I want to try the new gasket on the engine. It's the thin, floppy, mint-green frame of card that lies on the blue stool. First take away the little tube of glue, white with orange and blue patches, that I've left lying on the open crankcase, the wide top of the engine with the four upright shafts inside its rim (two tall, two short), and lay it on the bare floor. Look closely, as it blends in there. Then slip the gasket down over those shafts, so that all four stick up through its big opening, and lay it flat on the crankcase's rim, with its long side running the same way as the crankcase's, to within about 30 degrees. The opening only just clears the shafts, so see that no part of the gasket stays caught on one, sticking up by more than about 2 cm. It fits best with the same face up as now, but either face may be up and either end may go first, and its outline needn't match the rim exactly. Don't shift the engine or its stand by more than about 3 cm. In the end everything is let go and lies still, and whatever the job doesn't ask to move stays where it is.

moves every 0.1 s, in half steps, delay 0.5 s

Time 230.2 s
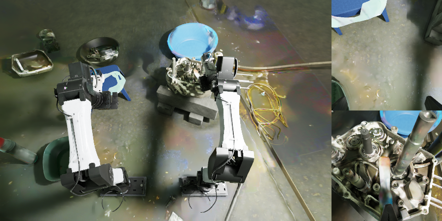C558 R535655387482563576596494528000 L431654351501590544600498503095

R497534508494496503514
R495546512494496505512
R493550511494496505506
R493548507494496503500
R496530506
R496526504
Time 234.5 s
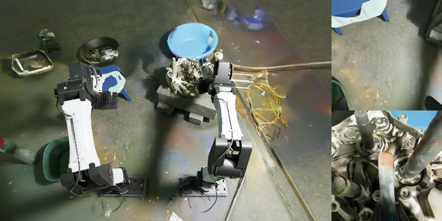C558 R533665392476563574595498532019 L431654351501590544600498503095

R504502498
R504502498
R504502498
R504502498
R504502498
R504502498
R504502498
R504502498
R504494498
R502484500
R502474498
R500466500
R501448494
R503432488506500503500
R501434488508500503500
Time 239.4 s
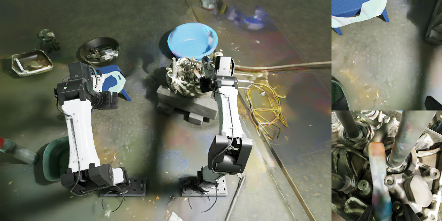C558 R538665390486573567596494526037 L431654351501590544600498503095

R493480513510498503500
R497482512510500499500
R501482512510502499500
R503482512508502497500
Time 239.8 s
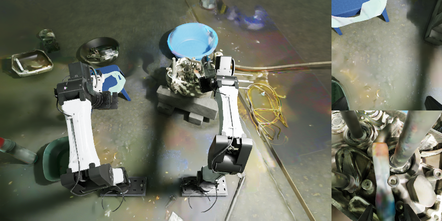C558 R537665389483573566596497528037 L431654351501590544600498503095

R505486510508502497500
R505488508506502499500
R506492504
R504496502
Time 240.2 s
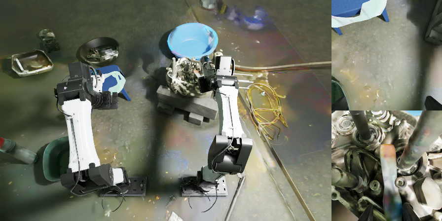C558 R535664389479572566595500531037 L431654351501590544600498503095

R504498500
R504498498
R504500498
hold
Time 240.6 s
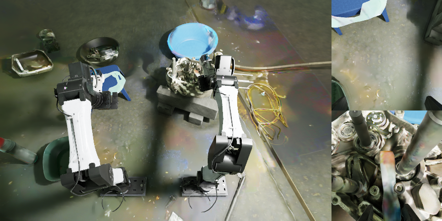C558 R535663391479570569595498531037 L431654351501590544600498503095

hold
R502504498506496501500
R502510500510490501500
R500514500512488501494
R498516498512486501494
R496508498510488501494
R492502495508490501500
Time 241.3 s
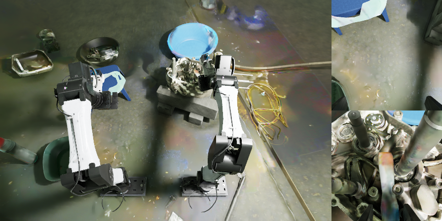C558 R535662391480569569595497530037 L431654351501590544600498503095

R492498495506492501500
R493500493504492502500
R493504491502494502500
R493506489500494502500
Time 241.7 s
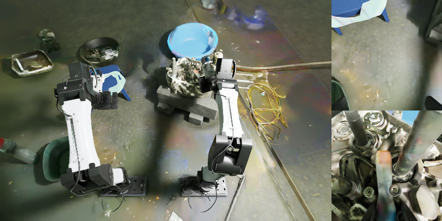C558 R536665392478567571594496533032 L431654351501590544600498503095

R495506492
R496502496
R498502498
hold
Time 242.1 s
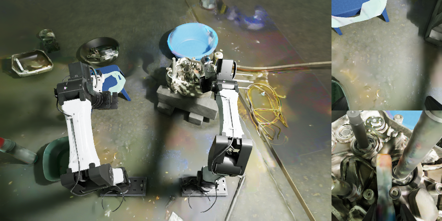C558 R536664392476564573594495534030 L431654351501590544600498503095

R500502498498500500495
R502502498498500500495
R502502498498500500493
R502502498498500500493
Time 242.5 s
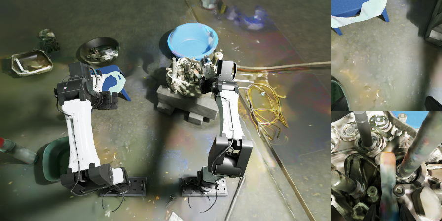C558 R535665391474564572593496536030 L431654351501590544600498503095

R500502498498500500493
R498502498498500500493
R498502498498500500493
R500502498498500500493
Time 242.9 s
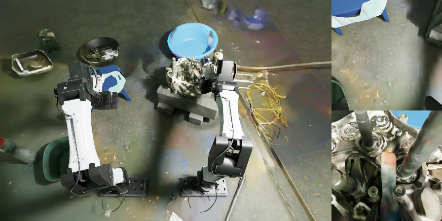C558 R535665391474564572593496537025 L431654351501590544600498503095

R500502498498502500493
R500502500498502500495
R500502500498500500495
R502502498498502500506
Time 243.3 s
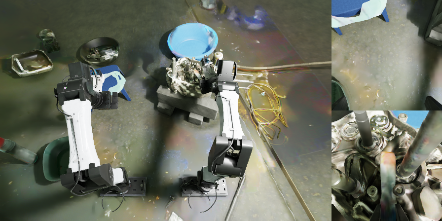C558 R535665391474564572593496537017 L431654351501590544600498503095

hold
hold
hold
hold
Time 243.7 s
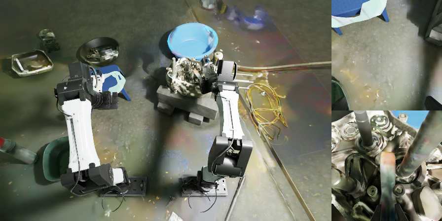C558 R535665391474564572593496537017 L431654351501590544600498503095

hold
R502492500
R502484500
R502476500
R504470498
R504464494
R506456495
R504462500506498501500
R504472504508498501500
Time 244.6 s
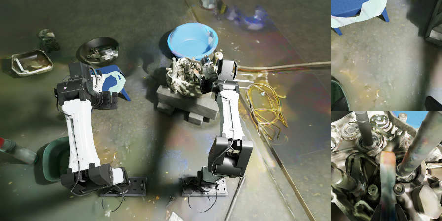C558 R535664391475565572593496536017 L431654351501590544600498503095

R499482508508498501500
R497484510508496501500
R497482510510496501500
R497482512510496499500
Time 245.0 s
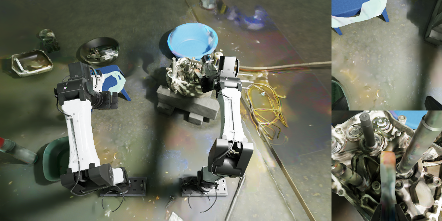C558 R536659388475567570593497536017 L431654351501590544600498503095

R497482512510496499500
R497482512510498499500
R497484510510498501500
R497486508508498501500
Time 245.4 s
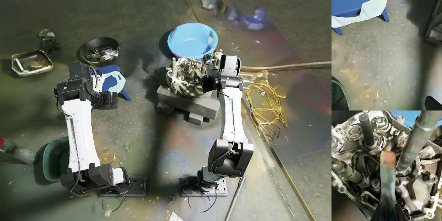C558 R536659388475568569594498535017 L431654351501590544600498503095

R498492504
hold
hold
hold
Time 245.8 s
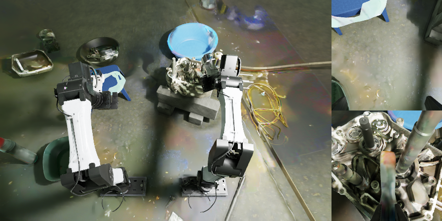C558 R536658389475566571593497536017 L431654351501590544600498503095

R500502496
R500502496
R500504498
R500506498
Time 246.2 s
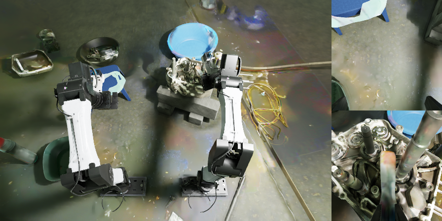C558 R536657390474564573593496537017 L431654351501590544600498503095

R500506498
R500506498
R500506498
R504504472
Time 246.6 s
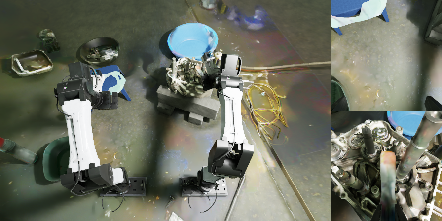C558 R536656389474563573593496537017 L431654351501590544600498503095

R509502445
R513498419
R512494409
R508498406
R502510408492496501500
R498520405490496503500
R494524405490496503500
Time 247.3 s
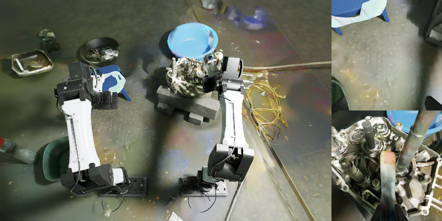C558 R537656385475563573593495536017 L431654351501590544600498503095

R492524431490496503500
R468538449490492503500
R449554462490488503500
R435568460490486503500
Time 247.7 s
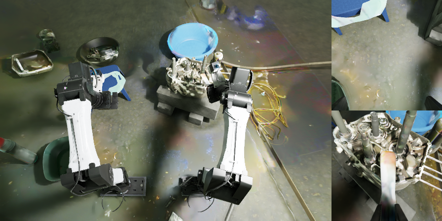C558 R540652370477561576594493534017 L431654351501590544600498503095

R433562480494488501500
R438552503498494500500
R438554521500498500500
R462540523
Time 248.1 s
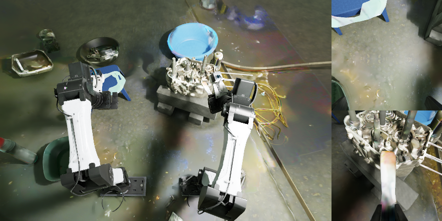C558 R538654359476562575593494535017 L431654351501590544600498503095

R466538525502506500500
R459534529504506500500
R443546527502502500500
R460536525
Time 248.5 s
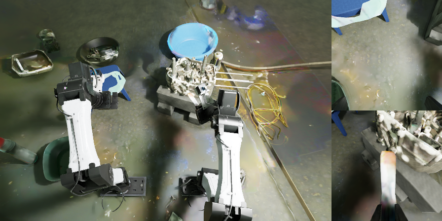C558 R524666354466564568588496548017 L431654351501590544600498503095

R461536529502506500500
R455540530502506500500
R439552529502500500500
R458542527
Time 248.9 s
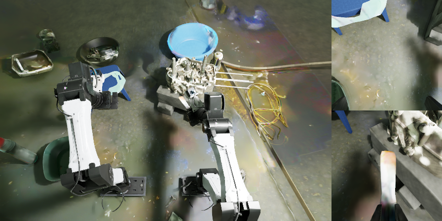C558 R516672355464565567586496550017 L431654351501590544600498503095

R459540531502506500500
R451538532504504500500
R435550531504500500500
R454542524
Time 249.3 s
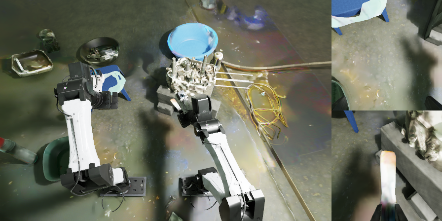C558 R507678356462565566584496554017 L431654351501590544600498503095

R456538526504504500500
R449536530506504503500
R435548529504500500500
R452544522
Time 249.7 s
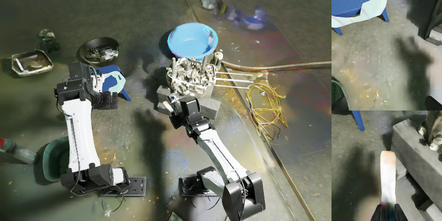C558 R498685358459565564582496557017 L431654351501590544600498503095

R452540524504502500500
R448540526506502503500
R434552526504500502500
R450544520
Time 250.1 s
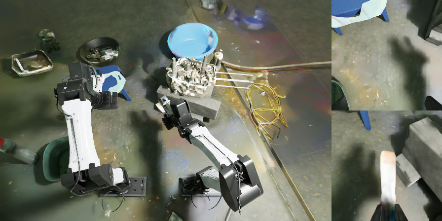C558 R488693360456565562579496561017 L431654351501590544600498503095

R454542522504502502500
R450542526506502503500
R440558525506498503500
R452546520
